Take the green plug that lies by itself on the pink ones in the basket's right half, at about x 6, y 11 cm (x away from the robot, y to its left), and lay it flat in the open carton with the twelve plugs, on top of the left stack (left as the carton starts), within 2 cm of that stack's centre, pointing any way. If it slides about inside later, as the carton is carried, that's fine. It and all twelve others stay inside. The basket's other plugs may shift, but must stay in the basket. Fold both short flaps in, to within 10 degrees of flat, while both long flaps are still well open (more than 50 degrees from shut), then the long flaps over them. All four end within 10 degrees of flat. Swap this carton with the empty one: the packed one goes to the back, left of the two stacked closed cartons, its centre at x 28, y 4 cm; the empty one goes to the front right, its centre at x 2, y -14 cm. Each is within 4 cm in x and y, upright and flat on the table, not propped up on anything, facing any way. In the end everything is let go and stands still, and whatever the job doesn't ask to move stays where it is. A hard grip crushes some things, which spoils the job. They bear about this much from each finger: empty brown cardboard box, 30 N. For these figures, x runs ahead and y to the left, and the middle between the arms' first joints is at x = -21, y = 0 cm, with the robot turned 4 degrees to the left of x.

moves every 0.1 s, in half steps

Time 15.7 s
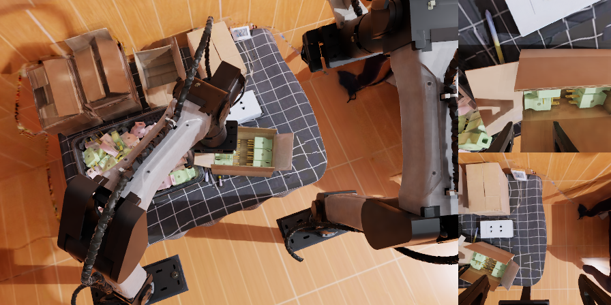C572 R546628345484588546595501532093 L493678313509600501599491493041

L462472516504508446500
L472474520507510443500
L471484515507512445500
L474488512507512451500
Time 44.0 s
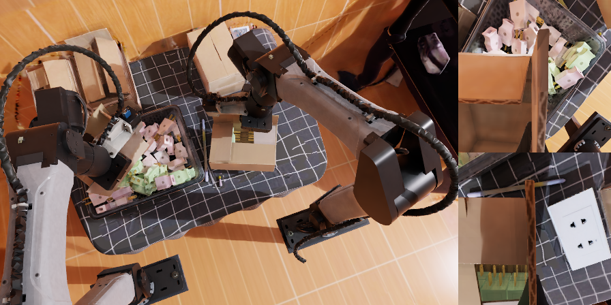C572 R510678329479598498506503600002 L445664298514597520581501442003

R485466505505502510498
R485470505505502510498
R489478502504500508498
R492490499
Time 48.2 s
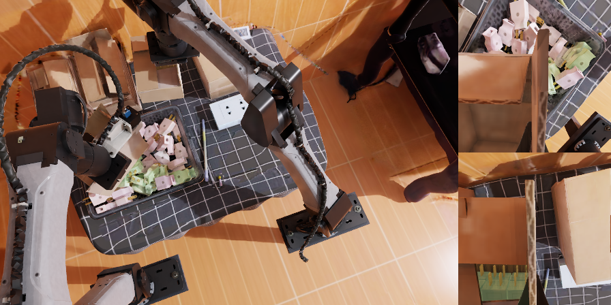C572 R470665364491597522598504519002 L444663298514597520581501442003

R508520543511506493498
R509516539511506493498
R513514534512504491498
R511512534512504491498
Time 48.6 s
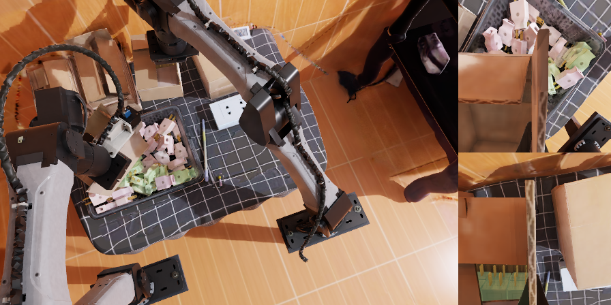C572 R470665365491597523598504519002 L444663298514597520581501442003

R512514532512504491498
R512514532512504491498
R511514529511504493498
R508514524506502494498
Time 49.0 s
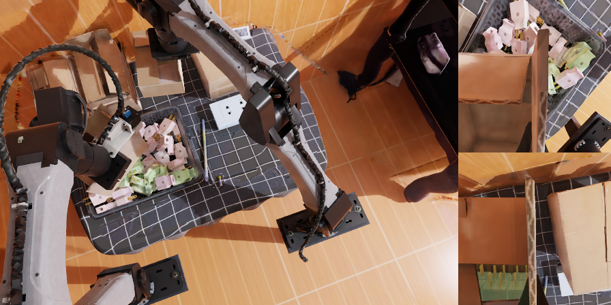C572 R471666368493596526598502517002 L444663298514597520581501442003

R505512515504502495498
R502506505
R498496499
R496490499
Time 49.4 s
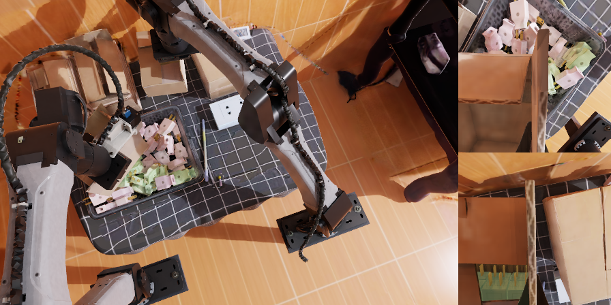C572 R472668370496596527599499517002 L444663298514597520581501442003

R497490497
R499492496
R499492496
R499492496
R501492498
R501492498
R501492498
R498510499498500499498
R496528501
R494544504495500496498
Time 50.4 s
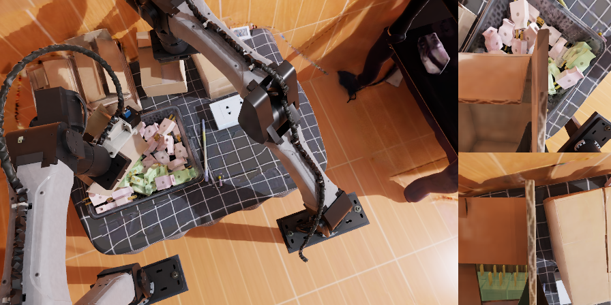C572 R472670370497596527599499517002 L444663298514597520581501442003

R494556504495500496498
R491552507
R492564506
R494560504
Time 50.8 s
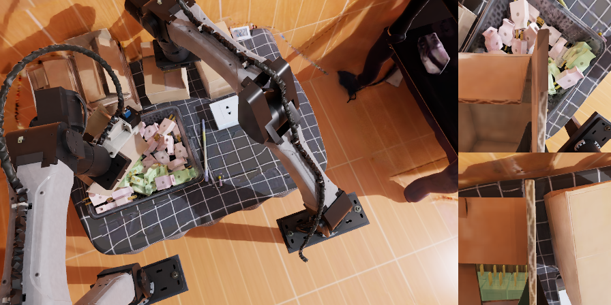C572 R472677370499597524599497517002 L444663298514597520581501442003

R493548508
R490536509504500506498
R490526509504500506498
R491508507506500508498
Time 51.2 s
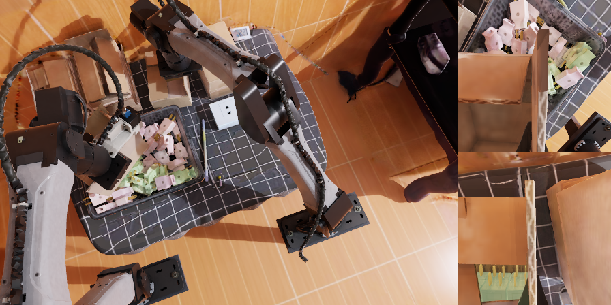C572 R472687370500597523599496517002 L444663298514597520581501442003

R491506507504500508498
R495510502
R494514500
R497518497
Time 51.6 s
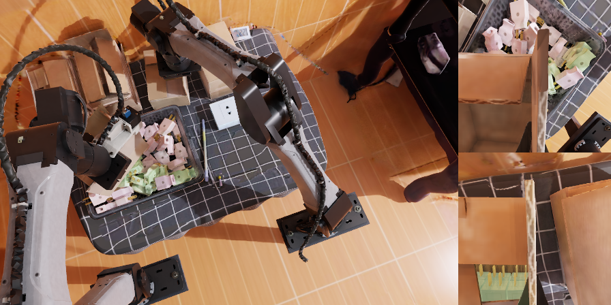C572 R471688371498597525599497517002 L444663298514597520581501442003

R498522495
R499526496
R499528496
R500526494
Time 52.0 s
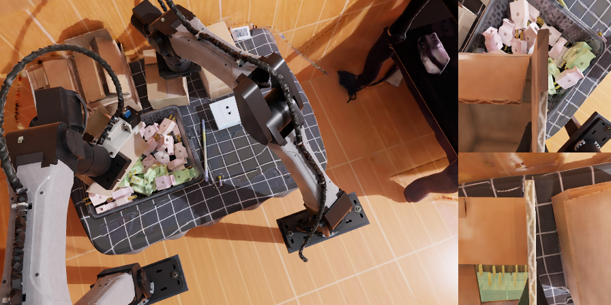C572 R471689371497596527599498517002 L444663298514597520581501442003

R501524492
R501522492
R503522492
R503522492
R501522492
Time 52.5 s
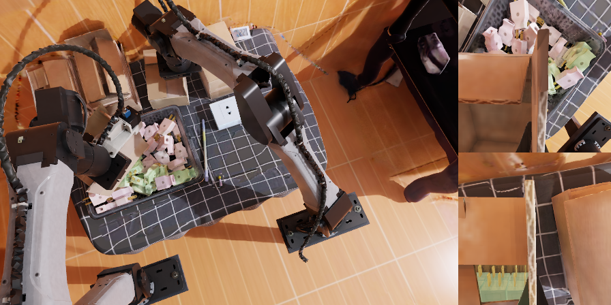C572 R471689371497596527599499516002 L444663298514597520581501442003

R501520492
R502518494
R502518494
R504518495
R504518495
R504516495
R504516495
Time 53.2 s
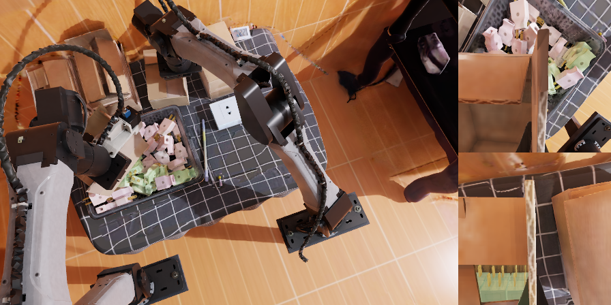C572 R471689371496596527599499516002 L444663298514597520581501442003

R504516495
R504516495
R504516495
R504516495
R504516495
R503508499497500497525
R500500500497500497525
R501488498497500497518
R503472499
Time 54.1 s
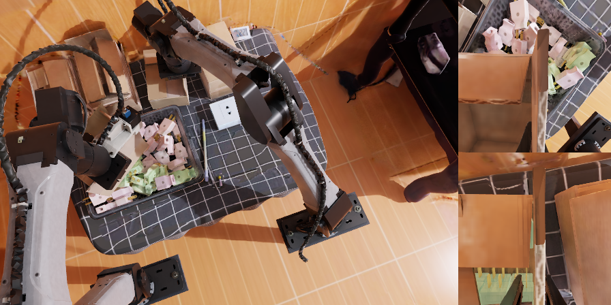C572 R470690371496597525599500517025 L444663298514597520581501442003

R503448497
R501432496
R499444504513502494500
R497464508525506490500
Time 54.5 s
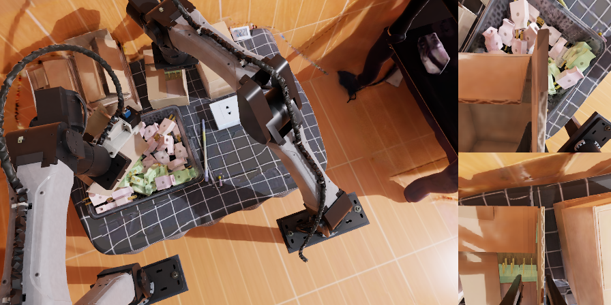C572 R469682372495596528599500517026 L444663298514597520581501442003

R500486511535508485500
R495478521545510486500
R490458539553512493500
R489436555562514499500
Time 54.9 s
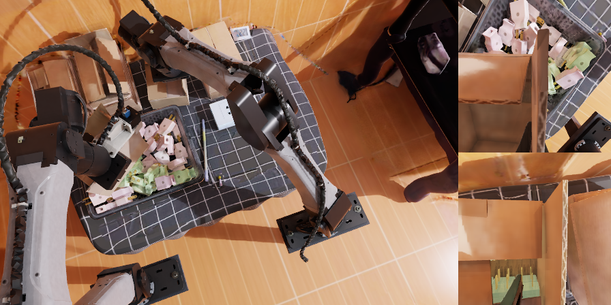C572 R468688372504591541598489515026 L444663298514597520581501442003

R494450553555514500500
R495462549549512500500
R497476539537510503500
R498480531527508503500
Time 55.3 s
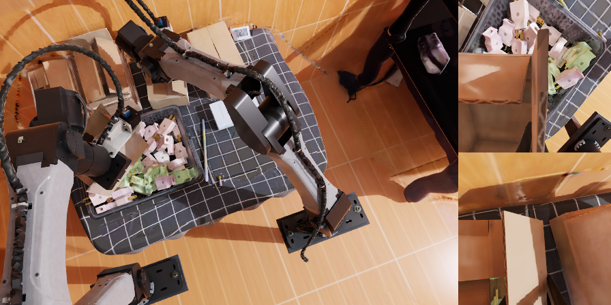C572 R467688375506584554598486511026 L444663298514597520581501442003

R500478525522508504500
R500480525518508502500
R496462522516508502500
R496444522516508502500
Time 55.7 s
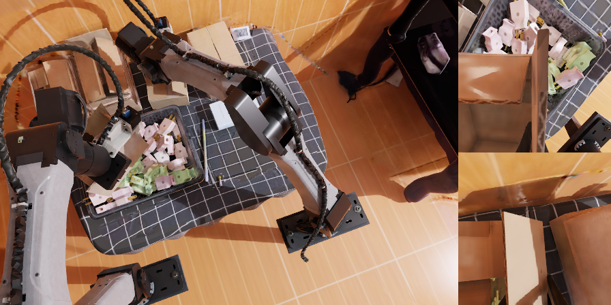C572 R467688375506583556598486511027 L444663298514597520581501442003

R480442521515504505500
R465446515514500509500
R458474506508494513500
R454502499505490517500
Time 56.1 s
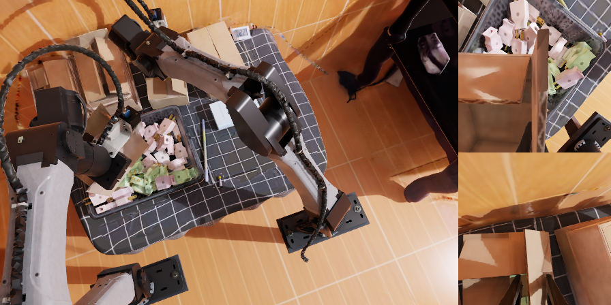C572 R463683377501580559599491511027 L444663298514597520581501442003

R458522498503488516500
R465530498501488515500
R468526499499492515500
R470524500498492512500
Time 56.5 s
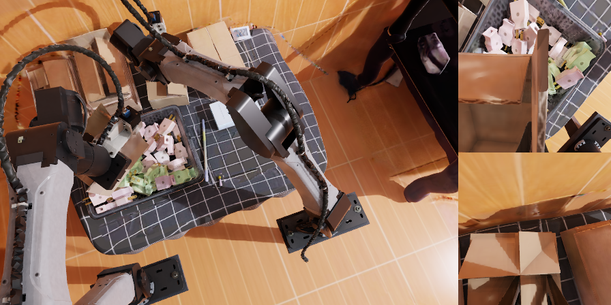C572 R462683377498579562599493513027 L444663298514597520581501442003

R470524500496494511500
R470526500496494511500
R488480487496494511500
R504436476496494511500
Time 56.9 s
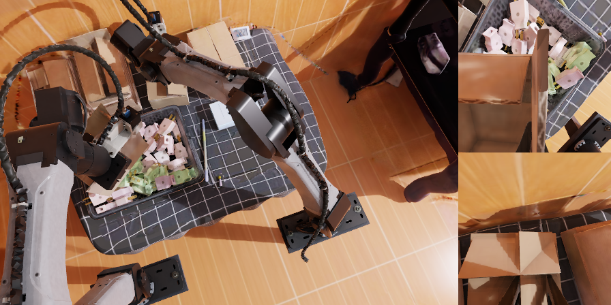C572 R462683377496579562599494513027 L444663298514597520581501442003

R513416470494494511500
R520400467495496507500
R516408478
R513428488
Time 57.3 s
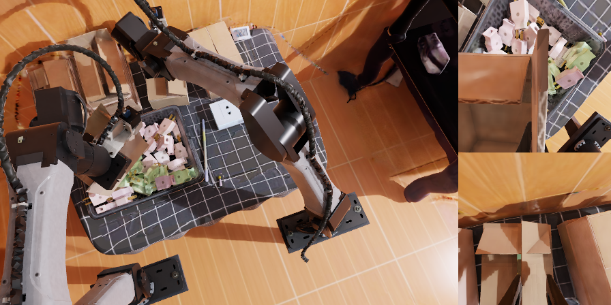C572 R464677373493581558599497516027 L444663298514597520581501442003

R506448494
R503456497
R500454500507500505500
R499452502507500505500
